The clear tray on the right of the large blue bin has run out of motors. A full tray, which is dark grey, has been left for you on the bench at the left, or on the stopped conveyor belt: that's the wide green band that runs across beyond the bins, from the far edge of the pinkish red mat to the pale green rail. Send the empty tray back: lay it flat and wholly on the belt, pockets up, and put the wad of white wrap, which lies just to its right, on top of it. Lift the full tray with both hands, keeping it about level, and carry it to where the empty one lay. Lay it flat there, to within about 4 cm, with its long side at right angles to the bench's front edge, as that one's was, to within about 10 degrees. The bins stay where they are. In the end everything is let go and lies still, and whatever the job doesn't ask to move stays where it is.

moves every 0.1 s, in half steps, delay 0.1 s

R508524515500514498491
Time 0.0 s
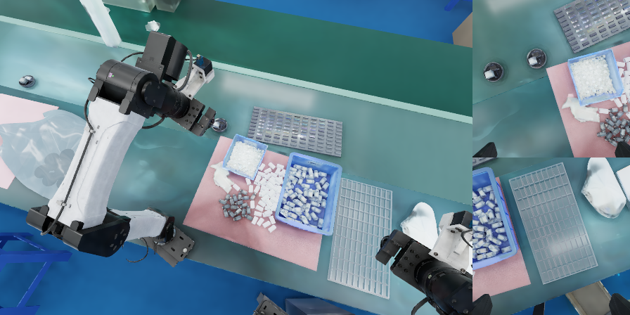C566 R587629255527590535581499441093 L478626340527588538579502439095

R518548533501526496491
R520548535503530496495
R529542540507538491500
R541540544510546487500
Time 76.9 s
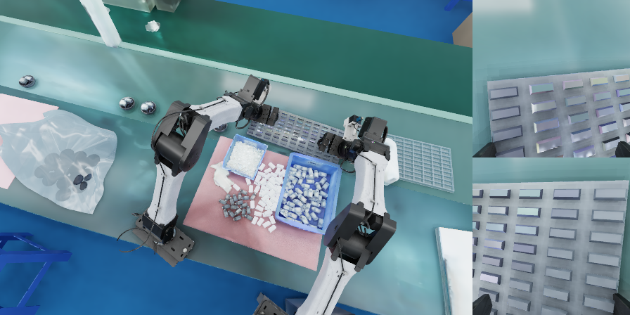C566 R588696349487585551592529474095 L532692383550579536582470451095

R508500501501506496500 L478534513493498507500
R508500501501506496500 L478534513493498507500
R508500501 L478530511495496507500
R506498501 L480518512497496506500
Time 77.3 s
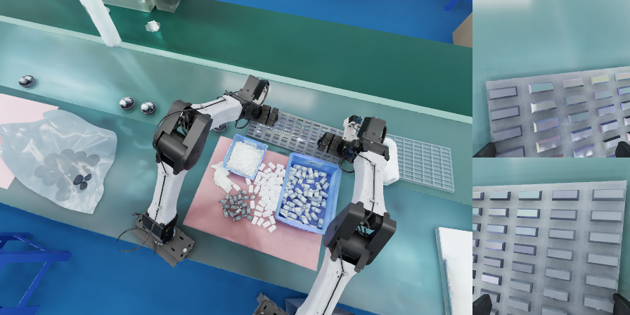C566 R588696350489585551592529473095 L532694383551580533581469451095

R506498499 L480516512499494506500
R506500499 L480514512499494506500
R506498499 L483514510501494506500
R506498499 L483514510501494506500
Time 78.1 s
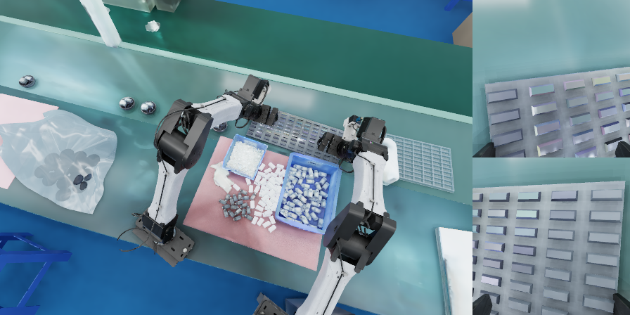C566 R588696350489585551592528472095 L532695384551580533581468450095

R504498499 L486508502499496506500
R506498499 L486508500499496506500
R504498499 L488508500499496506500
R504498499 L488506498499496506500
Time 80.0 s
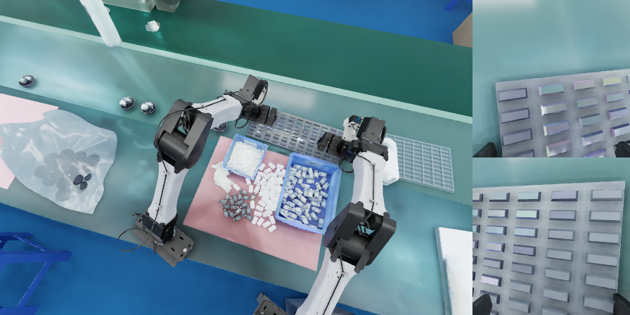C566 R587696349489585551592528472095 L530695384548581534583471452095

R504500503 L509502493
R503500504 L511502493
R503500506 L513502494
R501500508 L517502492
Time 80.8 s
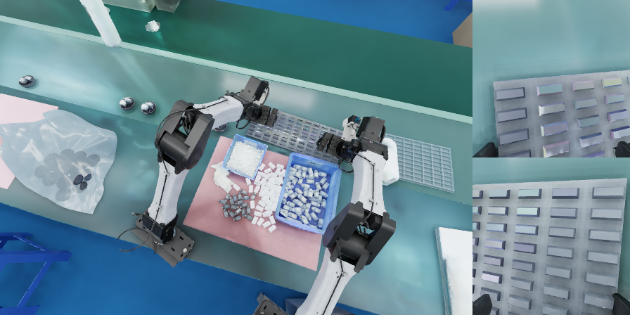C566 R587696349490586550592527472095 L531696384546581536584473453095

R490500513 L527500491
R490500513 L523500493
R490500513 L521500495
R490498513 L521498495
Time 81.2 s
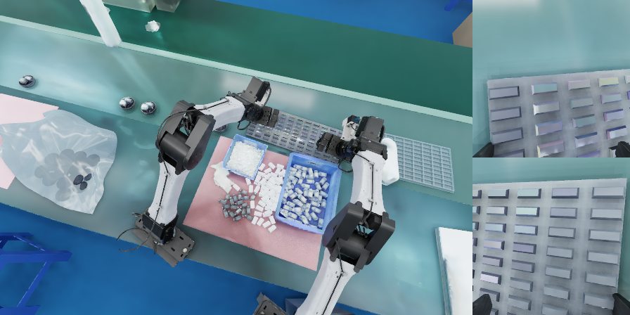C566 R587696349490586549592527471095 L532696383546581536584473453095

R490498513 L521500495
R490498513 L521500495
R491498511 L521498495
R491498511 L521500495
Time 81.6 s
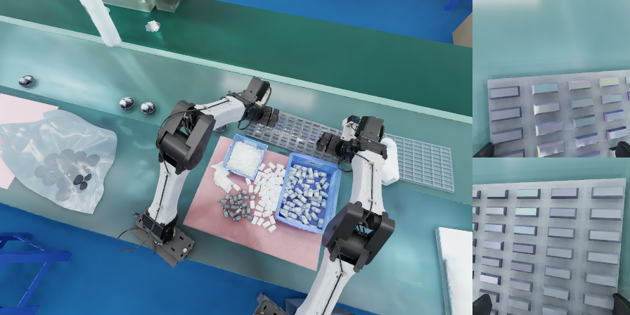C566 R587696349491587549592526471095 L532696383545582535585473454095

R491498511 L519500494499504496500
R491500511 L519498494501504494500
R491498511 L517498496501504494500
R491498509 L517498496501504494500
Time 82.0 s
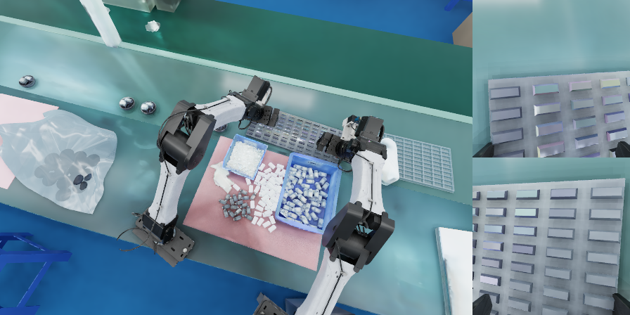C566 R587696349491586549592527470095 L532696383545582535585473455095

R493498509 L517498496501504494500
R493498509 L517498496501504494500
R491498509 L515498496501504494500
R491498509 L515498496501504494500
R491498509 L517498496501504494500
R491498509 L515498496501504494500
R491498509 L515500496501506494500
R491498509 L515498496501506494500
R492492511506496501500 L518494498503506494500
R492488515508496501500 L520488501503506492500
R494482517510496499500 L522484503505506491500
R493478521512494500500 L524478505507506491500
R495476522512494500500 L525476507508506489500
R495472524514494500500 L525472507509506489500
R495472524512494500500 L525472507509506489500
R493472523512494500500 L525472507509506489500
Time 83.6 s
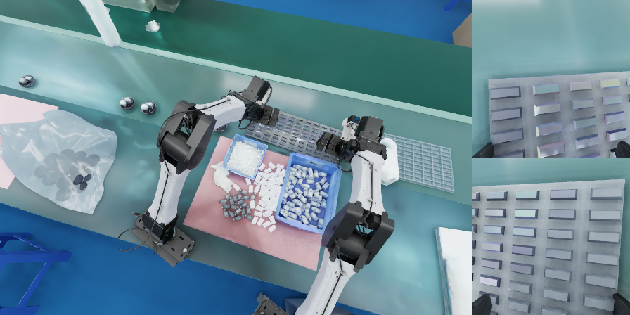C566 R587696350491586550592526470095 L532696384545582536585473455095

R493474521512494500500 L525474507508506489500
R493472521512494500500 L525474507508506489500
R493472521512494500500 L524474505508506489500
R493474521512494500500 L522474505507506491500
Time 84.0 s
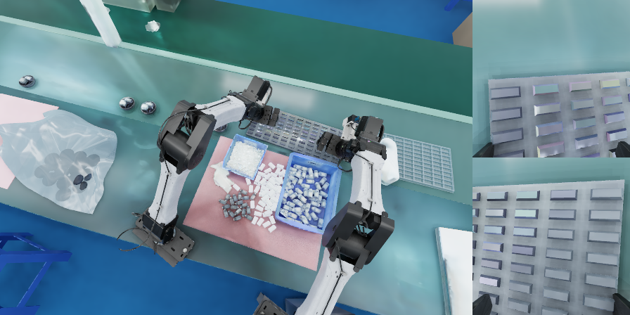C566 R587696350492586550592526470095 L532696384545582536585473455095

R491474519512494500500 L522474503505506491500
R491474519512494500500 L522474503505506491500
R491474519510494501500 L520474503505506491500
R492474517510494501500 L520474503505506491500
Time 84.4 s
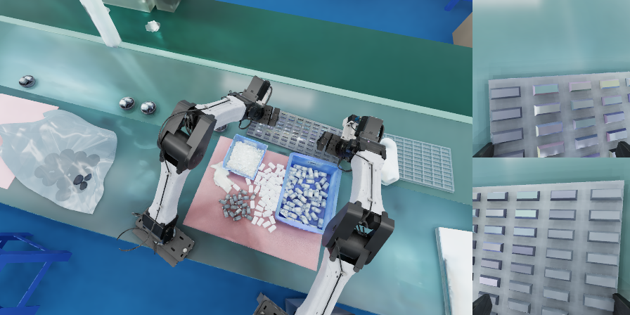C566 R588696350492586551592526471095 L532696384545581536585473455095

R490474517510494501500 L520474503505506491500
R490474517510494501500 L520474503505506491500
R490474517510494501500 L520476503505506491500
R490474517510494501500 L520476503505506491500
R490474517510494501500 L520476501505506493500
R490474517510494501500 L518476500505506493500
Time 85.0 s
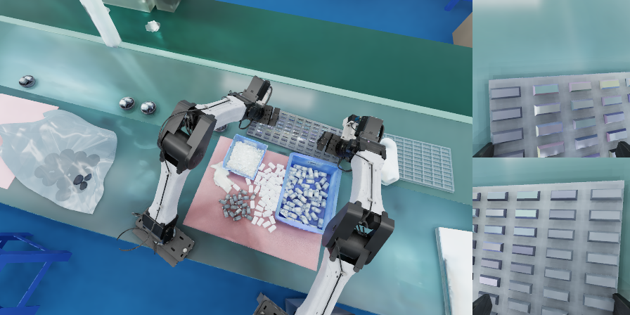C566 R588696350492586551592526471095 L533696385546581537585473455095

R490474517510494501500 L518476500505506493500
R490474517510494501500 L518476500505506493500
R490474517510494501500 L518476500505504493500
R490474517510494501500 L518476500503504492500
R490474517510494501500 L518476500503506492500
R490474515510494501500 L516476500503504492500
R490474515510494501500 L518476500503504492500
R490474515510494501500 L516476500503506492500
R490474517510494501500 L518476500503506492500
R490474515510494501500 L516476500503504492500
R490474515510494501500 L518476500503504492500
R490474515510494501500 L516476500503504492500
R490474515510494501500 L518476500503506492500
R490474515510494501500 L518476500503506492500
R490474515510494501500 L516476500503504492500
R490474515510494501500 L518476500503504492500
R490474515510494501500 L516476500503506492500
R490474515510494501500 L516476500503506492500
R490474515510494501500 L516476500503504492500
R490474515510494501500 L516476500503504492500
R490474515510494501500 L516476498503506492500
R490474515510494501500 L516476500503506492500
R490476515510494501500 L516476500503504492500
R490472517510494501500 L518474500505504493500
R490468517510494501500 L518470500505506493500
R490468517510494501500 L518470500505506493500
R490468517510494501500 L518470500505504493500
R490468517510494501500 L518470500505504493500
R490468517510494501500 L518470500505506493500
R490468517510494501500 L518470500505504493500
R490468517510494501500 L518472500505504493500
R490468517510494501500 L518472500505504493500
R490468517510494501500 L518470500505506493500
R490468517510494501500 L518470500505506493500
R490468517510494501500 L518470500505504493500
R490468517510494501500 L518472500505504493500
R490468517510494501500 L518472500505506493500
R490468517510494501500 L518470500505506493500
R490468517510494501500 L518470500505504493500
R490468517510494501500 L518470500505506493500
R489454523514494500500 L524456503508506489500
R488440527518492498500 L527442508512506485500
R486428532522490499500 L533430510516508484500
R483414536527490497500 L537416513519508480500
R481408536527488497500 L537410513519508480500
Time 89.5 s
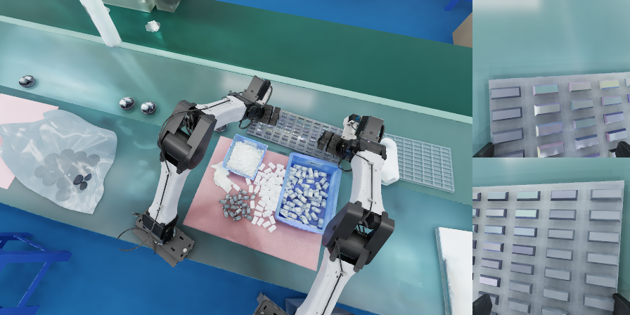C566 R588696351493585552592526471095 L533695385547580538585473454095

R479404536527488497500 L539406513519508480500
R475402535527488497500 L537404509519508480500
R475398535527488497500 L537402509519508480500
R475398533527488497500 L537402509519508480500
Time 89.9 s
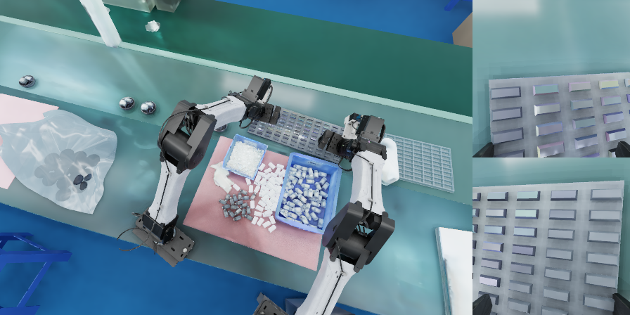C566 R589695352494584554592525471095 L534694386547579539584472454095

R474400533526488499500 L535404507519508480500
R474402531524488499500 L535406507516508482500
R472402531524488499500 L533406506516508482500
R475420525520488501500 L530424502512508485500
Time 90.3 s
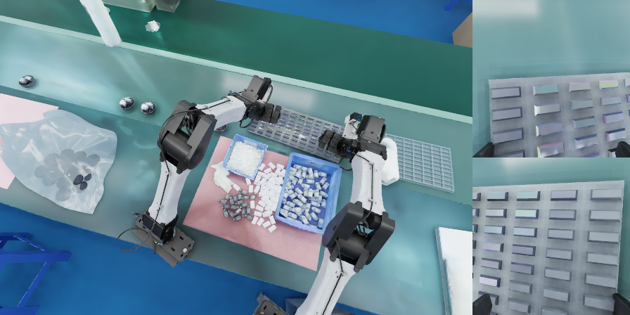C566 R589695352494584554592525471095 L534694387548578540584472454095

R477432523516490500500 L526438501510508487500
R477442519514490502500 L524448499508508489500
R477442519514490502500 L524448499508508489500
R478452517512490502500 L520456499507506491500
R478458515512490502500 L519462496505506491500
R480464514510492503500 L519468496505506493500
R480468514508492503500 L517474496503506492500
R480474512508492503500 L515478494501506494500
R481480510506492503500 L513484494501506496500
R481482510505492505500 L513486494501506496500
R481482510505492505500 L513486494501506496500
R481482510506492503500 L513484494501506496500
R481482510506492503500 L513480494501506494500
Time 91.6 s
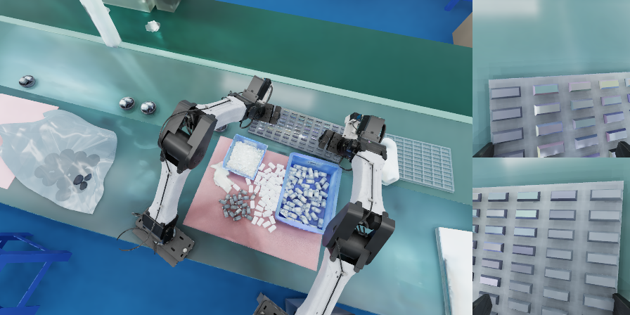C566 R589695352494584554592525471095 L534694386548578540584472454095

R481482510506492503500 L513480494501506494500
R481482510506492503500 L513480494501506494500
R481482510506492503500 L513482494501506494500
R483482510506492503500 L513480494501506494500
R481482510506492503500 L513480494501506494500
R481482510506492503500 L513480494501506494500
R481482510506492503500 L513482494501506494500
R481482510506492503500 L513480494501506494500
R481482510506492503500 L513482494501506494500
R481482510506492503500 L513480494501506494500
R481482510506492503500 L513480494501506494500
R481482510506492503500 L513480494501506494500
R480464514510492503500 L519462496505506491500
R479444519514490502500 L524444499509508489500
R477424523518490500500 L528426502512508485500
R477406525522488499500 L532408502514508482500
R475396523522488499500 L530400500516510482500
R475388523524488499500 L531392498516510482500
R473380521524488499500 L529384498517510480500
R473374519525488497500 L527378495517510480500
R472372514524488499500 L527376491516510482500
R470376512522488499500 L524380489514510482500
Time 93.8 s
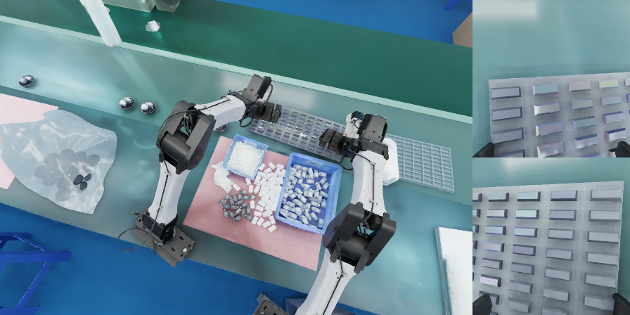C566 R590690353495582557593525472095 L534689387549576542584472453095

R468390512520488501500 L524396487512510483500
R468406512518488500500 L522410487510510485500
R468416512516488502500 L522418487510510487500
R468418512516488502500 L522420487508510487500
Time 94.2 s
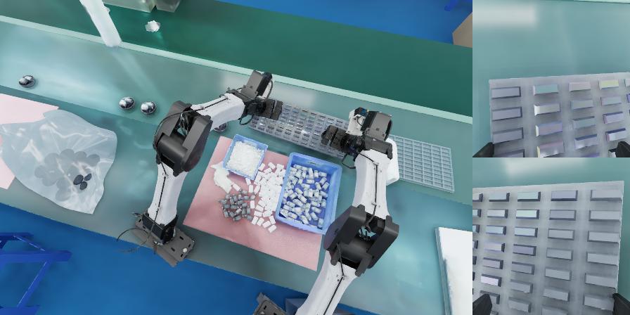C566 R590687353495582558593525472095 L534687387550575543583472452095

R468432510512488502500 L520434486506508489500
R471442508512490504500 L518444486505508491500
R473450509510490503500 L516450486503508492500
R473454509510490503500 L516454486503508492500
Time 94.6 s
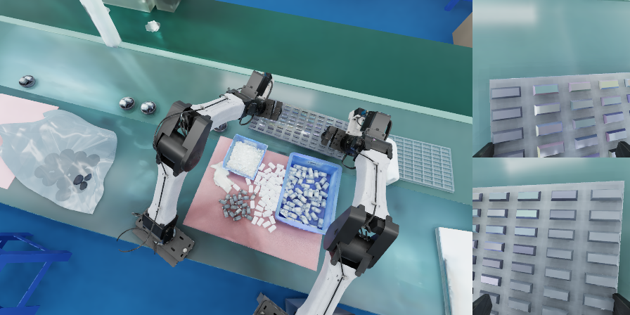C566 R589688352495582557593525472095 L534687387550576542583472453095

R473460509508490503500 L516458486501508492500
R475464507507490505500 L514464486501508494500
R475470507505492505500 L514468486501506494500
R475474507505492505500 L512472485501506496500
R477480507505492505500 L512476487499506496500
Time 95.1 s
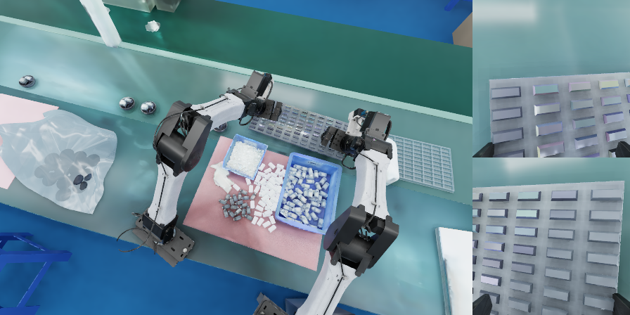C566 R589688352495583556593525472095 L534688386549576541583472453095

R477480507505492505500 L512478487499506496500
R477480507505492505500 L512478487499506496500
R477480507505492505500 L512476487499506496500
R477480507505492505500 L514476488501506496500
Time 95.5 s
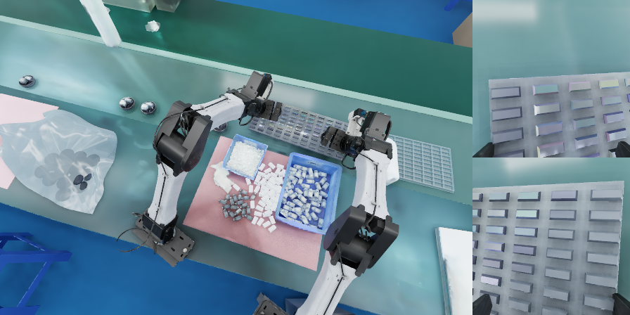C566 R589688352495583556593525472095 L534688386549577541584472453095

R477480507505492505500 L514476488501506494500
R479480507505492505500 L513474490501506494500
R479480507505492505500 L513474490501506494500
R479480507505492505500 L513474490501506494500
R479480507505492505500 L513474490501506494500
R479480507505492505500 L513474490501506494500
R479480507505492505500 L513474490501506494500
R479480507505492505500 L513474490501506494500
R479480507505492505500 L513474490501506494500
R479480507505492505500 L513474490501506494500
R479480507505492505500 L513474490501506494500
R479480507505492505500 L513474490501506494500
R477464509508492503500 L516460488503506492500
R475446509512490504500 L520444488505508491500
R475426507514490502500 L522426483508508489500
R475406507518490502500 L527406477510510487500
R475398503518488502500 L528398473510508487500
R478390499518488502500 L528386471512508485500
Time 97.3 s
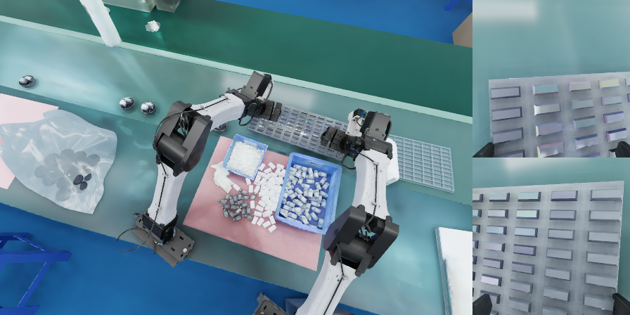C566 R589686351494583556593525472095 L534687385549577540584472453095

R480386495520488503500 L528378467512508485500
R483386494520488503500 L529378463512508485500
R483388490520488503500 L530382459512508485500
R481394487518488504500 L530384459510506487500
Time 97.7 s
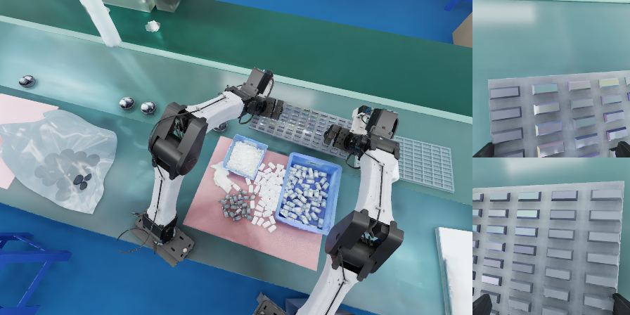C566 R590678349496581558593524473095 L535679383551575542583471451095

R480398483516488504500 L528390455510506487500
R478402481514488504500 L526394453508506487500
R481404477516490504500 L530386456510506485500
R483404476516490504500 L534380458512508483500
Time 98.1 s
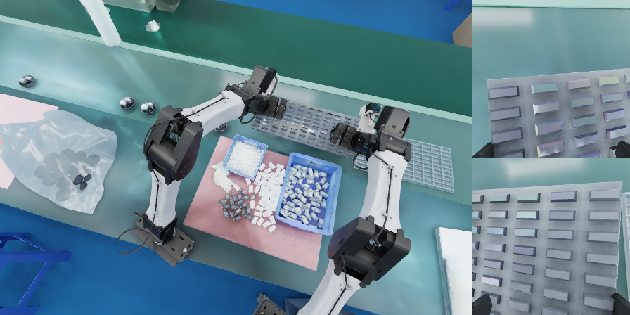C566 R592672346497581559593523473095 L536674379551575541582471451095

R486410472516492504500 L542382459514510484500
R488416470518494504500 L548382460514512484500
R489430464515496508500 L552396460514514486500
R491436464515498508500 L552406460514514488500
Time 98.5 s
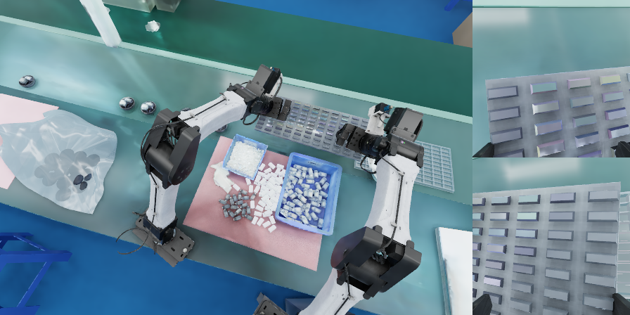C566 R594667340499581559593522471095 L539671375552576540581471449095

R493440465515500508500 L556416461512516487500
R493444463515500508500 L556426461511516489500
R493444463515502508500 L560424459512518487500
R495444461515504508500 L562424458512520487500
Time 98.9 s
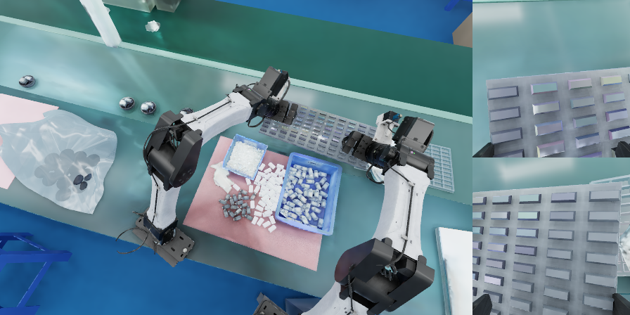C566 R597665333501581559591523466095 L544670370553576537579471446095

R497448459515504508500 L562426456512522487500
R498450457515506508500 L565428454512522487500
R500454456513506508500 L567434452510522485500
R500456456513508508500 L567438450510524487500
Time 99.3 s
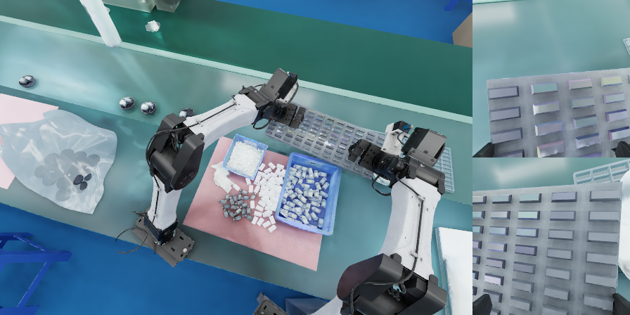C566 R599664323505581558588524460095 L550667365556576534575472440095

R500458456513508506500 L569442449508524487500
R500460454513508506500 L570446447508526487500
R504460454514508504500 L570448443506526487500
R506460456514510504500 L569452438506526487500
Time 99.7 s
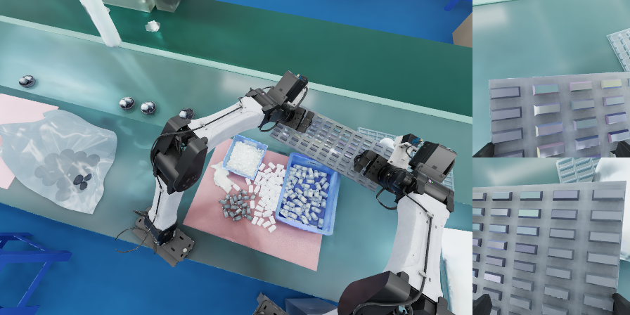C566 R601664315507582557585525454095 L555666361558575532571473435095

R507460459514510502500 L569452438504528486500
R507460459514510502500 L569454436504528486500
R509462459514510500500 L567454434504528486500
R511462459514512500500 L565456432502528486500
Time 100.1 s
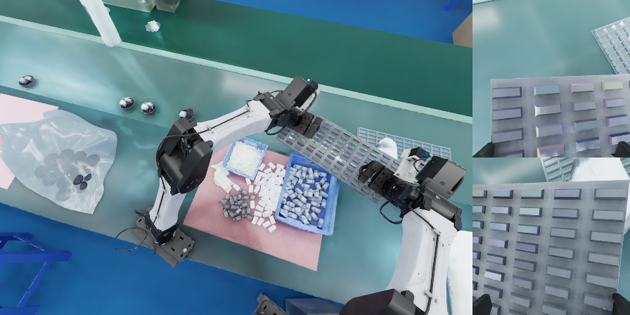C566 R602664306509582556582526449095 L561665357559575529567474430095

R511464461514512500500 L564456430500528488500
R513464465514510498500 L563456432500528488500
R512464471514510498500 L559458433500528488500
R514466474515508496500 L554460430498528488500
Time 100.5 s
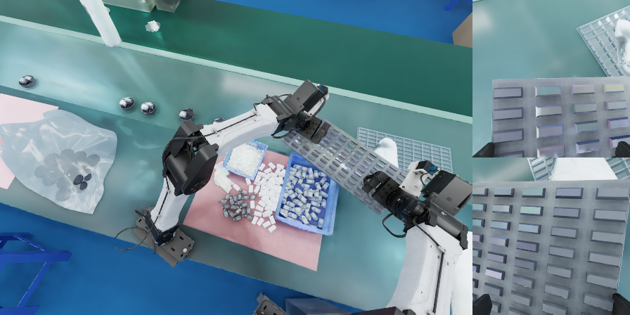C566 R604664298512582555578527443095 L567665352561574527562475426095

R513466479515508496500 L549462434498526488500
R512466483515506496500 L545462435496526487500
R511464493515504496500 L540462443496522487500
R510462501515502494500 L535460448496522487500
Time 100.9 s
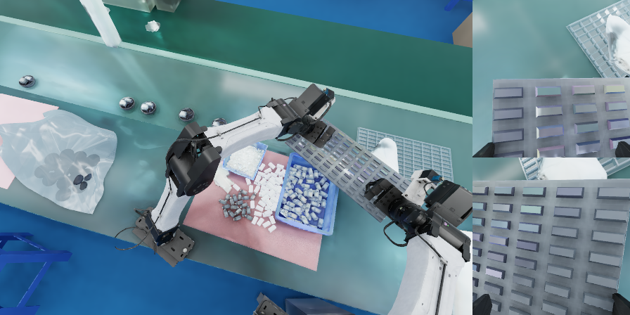C566 R604664294513583555576528441095 L569665350562574525560476424095

R509462505515502494500 L533458452496520487500
R509462507515502494500 L531460452496520487500
R511472508513502496500 L529466451495518489500
R511480506510502497500 L524472453493518491500
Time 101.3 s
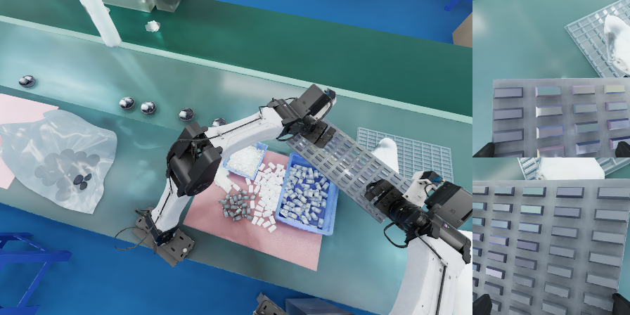C566 R604665294513583555575528441095 L569666350562574525560476424095

R511486506508502499500 L522476454493518491500
R511490506508502499500 L520480454493518493500
R511496506506502501500 L518484454493516493500
R511502506 L516488456493516495500
R513508506504502503500 L516492456493516495500
R513508506 L514492457493516495500
R513508506 L516490456493516495500
R513502506 L516488456493516495500
R512498504506502501500 L516488456493516495500
R512498504506502501500 L516488458493516495500
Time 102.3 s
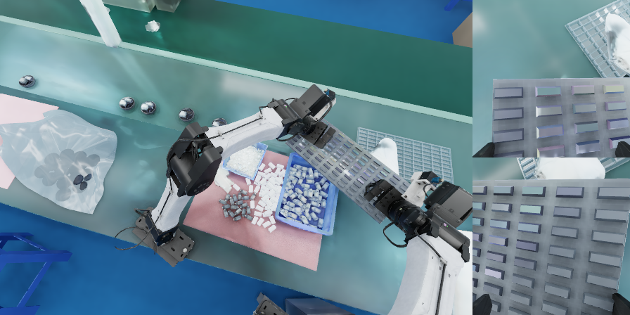C566 R604665294512583554575528440095 L569666350562575525560476424095

R512498504506502501500 L516488458493516495500
R512498504506502501500 L516488458493516495500
R512498504506502501500 L516486458493516495500
R514498504506502501500 L516486458493516495500
R511498506506502501500 L516486456493516495500
R511498506506502501500 L516486458493516495500
R511498506506502501500 L516484458493516495500
R512498504506502501500 L516484456493516495500
R514498504506502501500 L516484458493516493500
R500500500500500500500 L500500500500500500500
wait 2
L501490496
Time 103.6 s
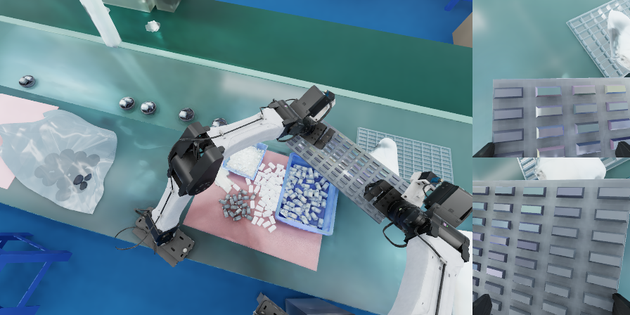C566 R603666294512583554575528440095 L569669350560576524560476424095

R506498501 L501480496
R506498501 L503478496
R506498501 L503478494
R504484503506500499500 L510464483501506492500
R503470504510498497500 L520448470502510488500
R504460503515498496500 L528436457500514486500
R504450499519498496500 L538424442500518482500
R505452491519500496500 L543424437500520484500
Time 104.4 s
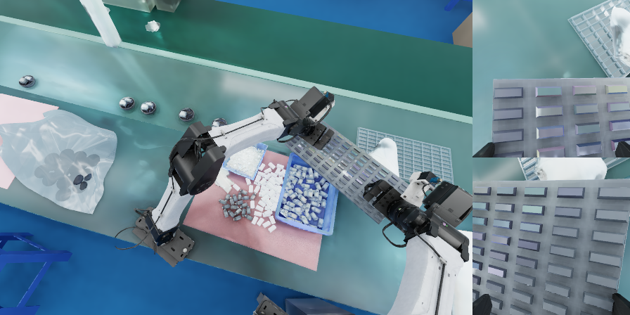C566 R604665294513583554575528440095 L570668349561576524560476424095

R506456485519500496500 L546426429500520484500
R507462479519500496500 L546430423500522486500
R507468475516500498500 L545438419500522486500
R510468473516500498500 L545440417500522488500
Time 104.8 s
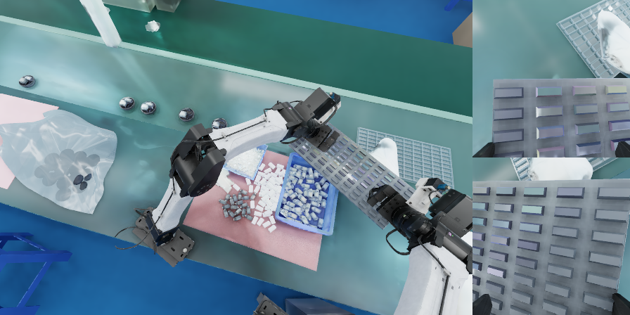C566 R605664288515583554573528437095 L573666345563575523557476421095

R510466473518500498500 L547440415500522488500
R508464471519500496500 L547440415500522488500
R504464472521500497500 L547444417500522488500
R503464474521498497500 L543452419499522490500
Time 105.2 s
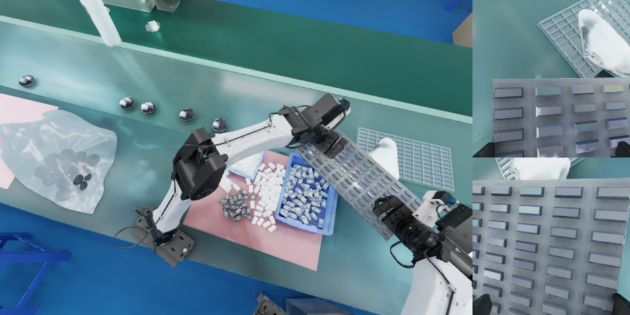C566 R607664280519583552569527433095 L578663338565573520552476418095

R503464474520498499500 L543456419499522492500
R503466476520498499500 L543462417499522492500
R501466474518498498500 L541464417499522494500
R497468473518498498500 L539468416499522494500
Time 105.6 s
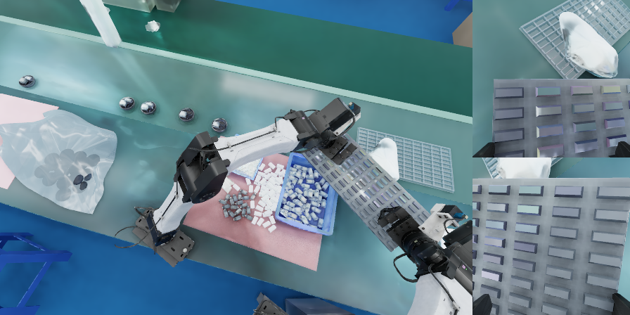C566 R609664273522583552565527429095 L582661332567572517548476415095

R497466473518498498500 L539468416499522494500
R495468473518498498500 L537468414499522494500
R495468473518498498500 L536468414499522494500
R495470473518498498500 L536470414497522496500
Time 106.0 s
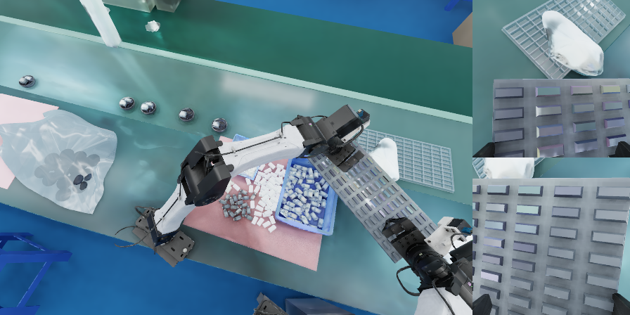C566 R610664267525582551562526427095 L586661327568572515544476413095

R495472473518498498500 L534470414497522496500
R495472473518498498500 L534470412497524496500
R493472473518498498500 L532472409497524496500
R493472473518498498500 L532472409497524496500
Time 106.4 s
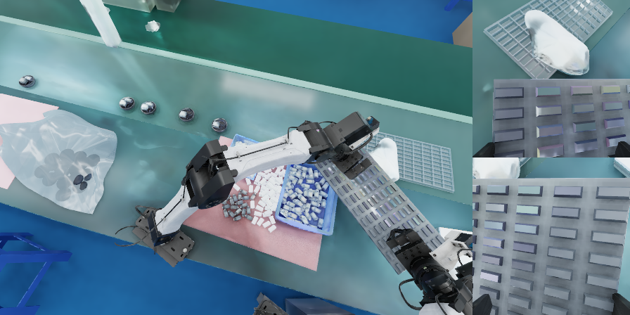C566 R612664259529582550559526423095 L590660321569571511539476411095

R494474471518498498500 L530472409497524496500
R493474473518498498500 L528474407497524496500
R493476473516498498500 L528474407497524496500
R491476473516498500500 L526474407497524496500
